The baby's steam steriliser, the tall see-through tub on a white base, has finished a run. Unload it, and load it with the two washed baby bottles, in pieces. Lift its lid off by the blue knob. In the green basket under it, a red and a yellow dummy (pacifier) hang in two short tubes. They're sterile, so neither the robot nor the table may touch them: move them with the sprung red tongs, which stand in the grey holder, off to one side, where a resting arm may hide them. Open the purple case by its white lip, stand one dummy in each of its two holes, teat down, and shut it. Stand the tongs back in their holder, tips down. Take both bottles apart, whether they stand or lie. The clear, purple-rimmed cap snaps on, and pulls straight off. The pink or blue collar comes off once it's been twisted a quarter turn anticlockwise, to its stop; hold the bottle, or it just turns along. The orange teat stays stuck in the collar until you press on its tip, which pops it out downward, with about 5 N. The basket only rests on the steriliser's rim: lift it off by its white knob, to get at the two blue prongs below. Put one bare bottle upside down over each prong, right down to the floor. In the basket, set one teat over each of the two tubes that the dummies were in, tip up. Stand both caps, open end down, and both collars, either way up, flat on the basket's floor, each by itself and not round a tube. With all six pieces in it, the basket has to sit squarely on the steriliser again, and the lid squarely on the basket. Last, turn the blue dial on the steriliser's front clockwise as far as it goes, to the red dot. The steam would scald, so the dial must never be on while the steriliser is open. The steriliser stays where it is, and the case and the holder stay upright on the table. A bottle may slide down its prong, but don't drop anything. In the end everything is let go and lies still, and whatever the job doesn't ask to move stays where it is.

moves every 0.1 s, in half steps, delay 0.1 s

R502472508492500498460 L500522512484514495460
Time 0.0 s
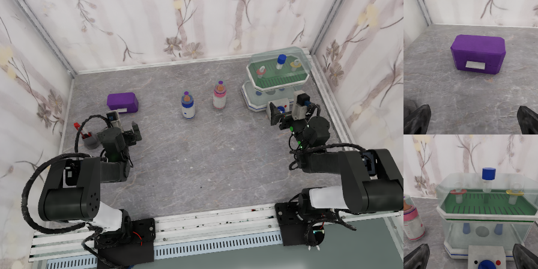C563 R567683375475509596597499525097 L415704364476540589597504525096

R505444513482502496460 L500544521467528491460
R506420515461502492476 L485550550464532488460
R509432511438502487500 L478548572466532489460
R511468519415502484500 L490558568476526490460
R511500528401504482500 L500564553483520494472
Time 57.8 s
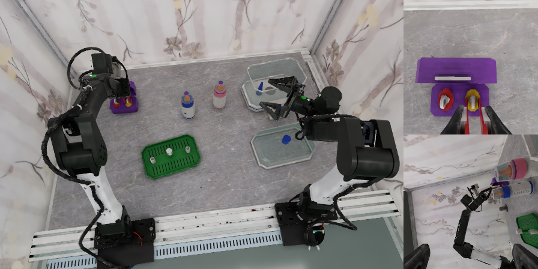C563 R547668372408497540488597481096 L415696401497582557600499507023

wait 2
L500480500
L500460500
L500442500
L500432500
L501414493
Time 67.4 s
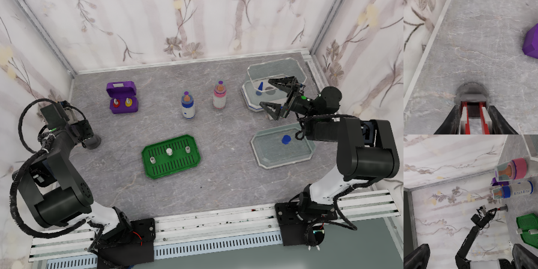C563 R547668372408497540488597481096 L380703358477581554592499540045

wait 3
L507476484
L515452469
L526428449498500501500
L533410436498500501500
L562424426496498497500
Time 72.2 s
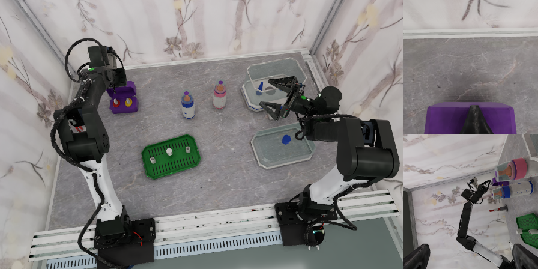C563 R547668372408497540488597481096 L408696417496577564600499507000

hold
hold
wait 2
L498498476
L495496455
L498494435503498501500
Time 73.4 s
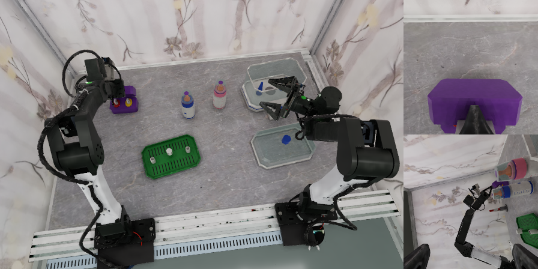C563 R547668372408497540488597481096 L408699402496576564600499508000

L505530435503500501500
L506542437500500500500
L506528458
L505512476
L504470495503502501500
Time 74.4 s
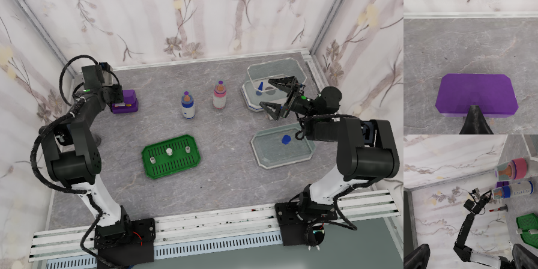C563 R547668372408497540488597481096 L407692402495572570600500508000

L509552525486500496500
L510562494486500496500
L512544477493500499500
L511526475
L510524474
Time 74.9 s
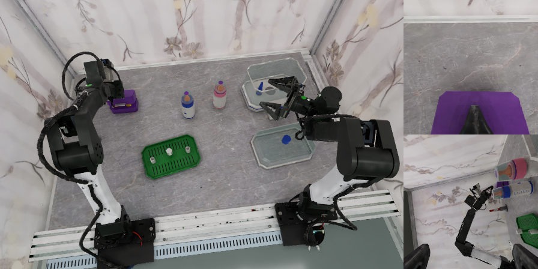C563 R547668372408497540488597481096 L407702404495576565600499508000

L509508479
L509504479
L511502478500500500500
L511496478
L510500474
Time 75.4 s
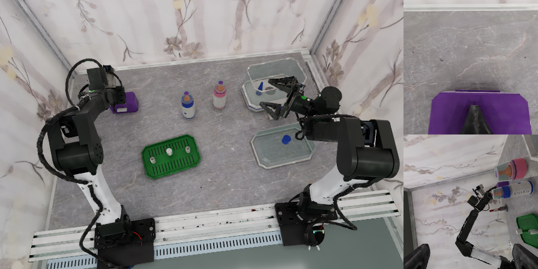C563 R547668372408497540488597481096 L407705402495575565600499508000

L510502474
L511502475
L511502475
L514502476495502498500
L514502476495502498500
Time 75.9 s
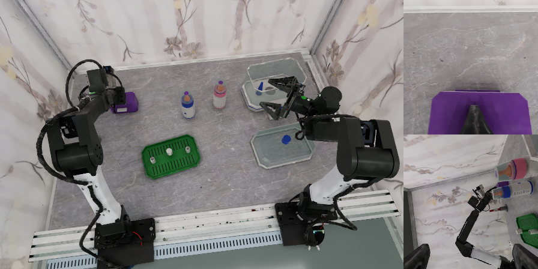C563 R547668372408497540488597481096 L407705402495574567600499508000

L514502476495502498500
L511502478495500498500
L507500484
L504502491
L504500495
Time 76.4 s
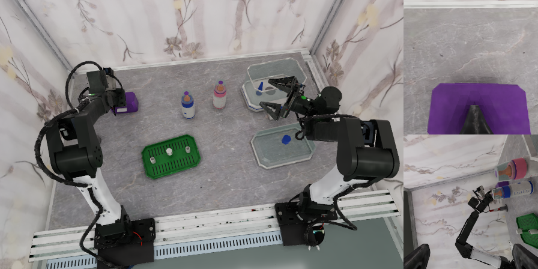C563 R547668372408497540488597481096 L407705399495576565600499508000

L503500498
hold
hold
hold
hold
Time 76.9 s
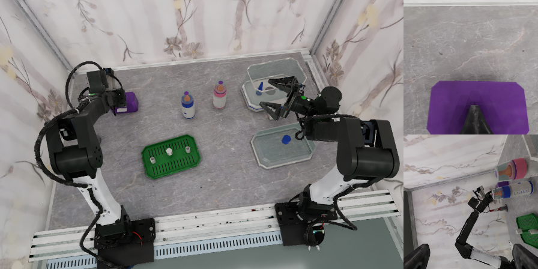C563 R547668372408497540488597481096 L408705399496576565600499508000

L509478500
L516454500498502501500
L544436493494508501500
L563418494495512503500
L587412488492516502500
L600418478486518503500
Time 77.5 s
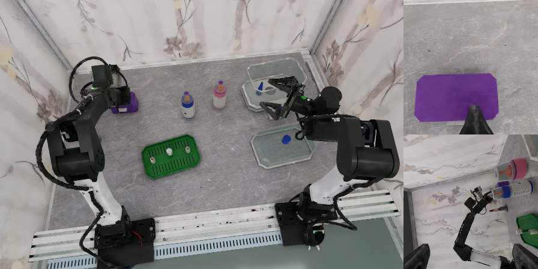C563 R547668372408497540488597481096 L419697396501580560600499501000

L605426475484518504540
L605432475484518504540
L606436472484518504540
L605438475484518504537
L608446476484520504529
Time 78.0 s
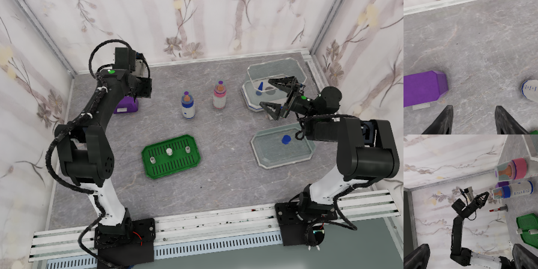C563 R547668372408497540488597481096 L445682392510585552599499483065

L611462477481520506511
L613486480478520506500
L614500482476520507500
L606516489479520507500
L601524496485518506500
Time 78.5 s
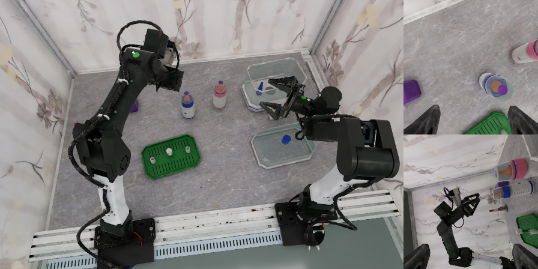C563 R547668372408497540488597481096 L472671389518588544594498465075

L564556500488512507500
L531582503490504506500
L504572507493500504500
L495548519
L498510529508496498500
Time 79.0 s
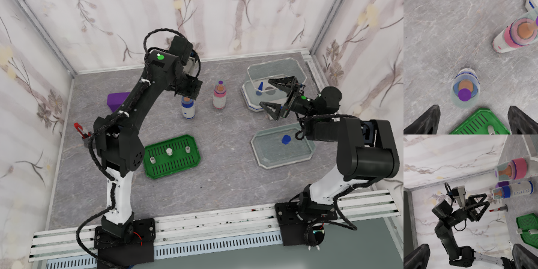C563 R547668372408497540488597481096 L481682385518592534591498459075

L497498531511496499500
L495500528508496498500
L495502524506496499500
L494502522
L493504516
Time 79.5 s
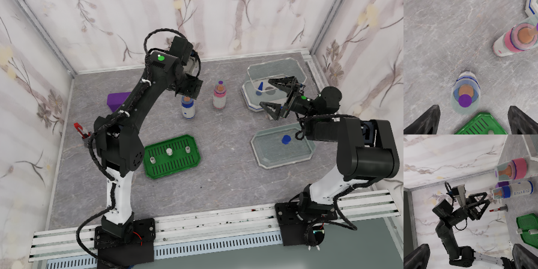C563 R547668372408497540488597481096 L482681387519590538591498459075

L495506512
L499508507
L502508503
L501504502
hold
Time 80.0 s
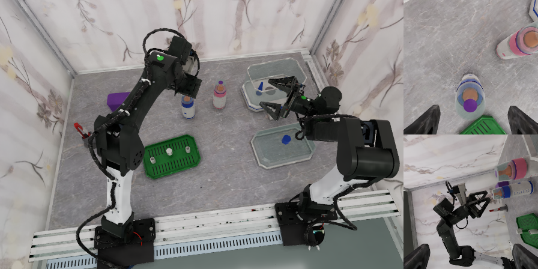C563 R547668372408497540488597481096 L481682389518591538592498460075

L503496501
hold
hold
hold
hold
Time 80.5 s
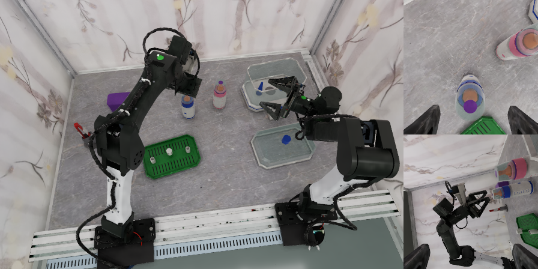C563 R547668372408497540488597481096 L481681389519590539592498460075

L498522505503500501500
L499542514504500500500
L497562511
L495560507
L495544507
L495528507506498499500
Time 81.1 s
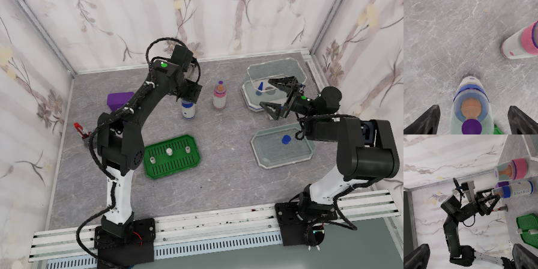C563 R547668372408497540488597481096 L481693389518591538592499460075

L496518505506498499500
L494514501
L494512497
L495510496502500499500
L495506496
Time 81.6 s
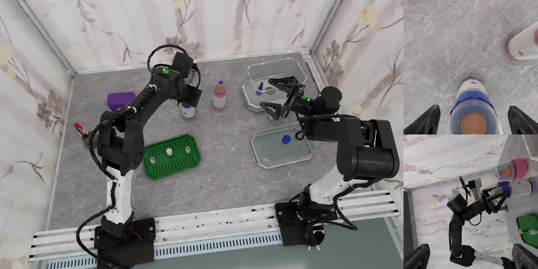C563 R547668372408497540488597481096 L481698390517591538592499461075

L494506494500500500500
L493508492
L493506492
L493504492
L493506492
L492506491
L494504490
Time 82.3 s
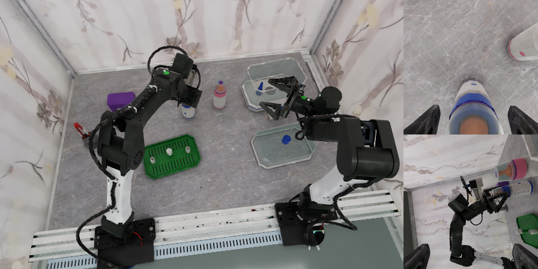C563 R547668372408497540488597481096 L481699390518590539592499461075

L493500492
L496490497
L498486501
L500488500
L502488499
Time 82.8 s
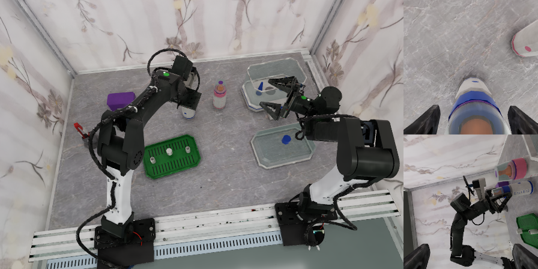C563 R547668372408497540488597481096 L480701389517591537592499461075

L502488499
L502488499
L503492501
hold
hold
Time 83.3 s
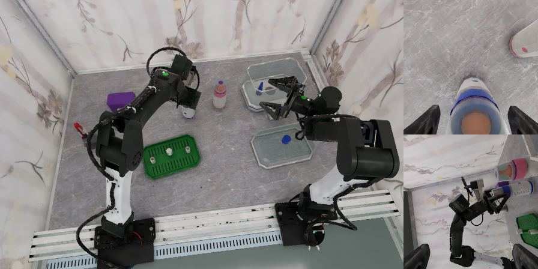C563 R547668372408497540488597481096 L480699389517591539592499461075

hold
L500502500500500500460
L500502500500500500460
L500502500500500500479
L500502500500500500488
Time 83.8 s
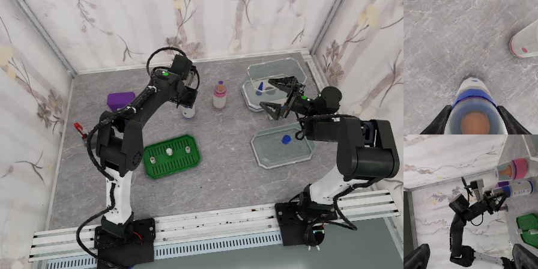C563 R547668372408497540488597481096 L480699389517591539592499461049

L500502500500500500488
L500502500500500500488
L500474500
L499446498
L516420488498496476490
L537400479498492451490
L556398469497488426490
L572396464498486407490
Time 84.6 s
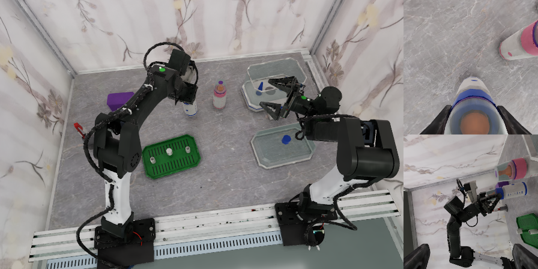C563 R547668372408497540488597481096 L482689387529588539592485465049

L579402465499486400490
L584402474501488396490
L583398476503490395490
L581388477507490395490
L577376477510490396490
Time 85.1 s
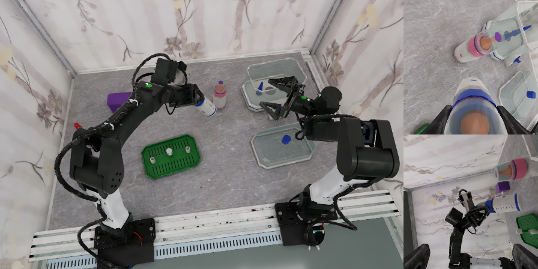C563 R547668372408497540488597481096 L492681377564564542575437480049

L576366476514490394490
L576364471515492395490
L574366461515496395490
L567388460513500413490
L556410461510500428490
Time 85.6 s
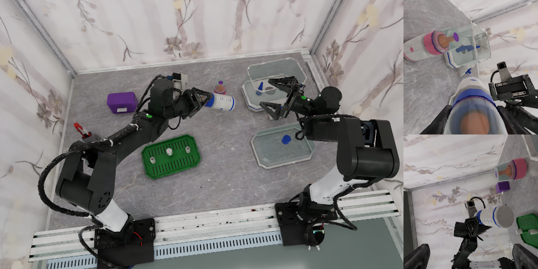C563 R547668372408497540488597481096 L502673370582526551536407491049

L538416478514500451490
L521426493515500466490
L509434504518500479490
L506448503516500484490
L505458502515500489490
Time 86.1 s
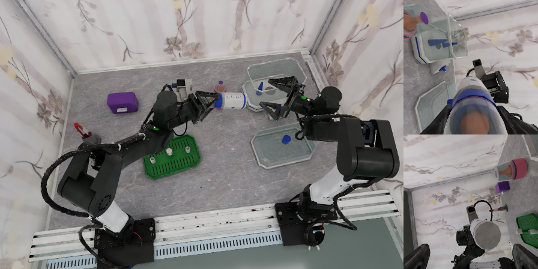C563 R547668372408497540488597481096 L507667367585512551519402491049

L505462502515500489490
L505468502514502492490
L503474501510502494490
L503484501507502496490
L504494500
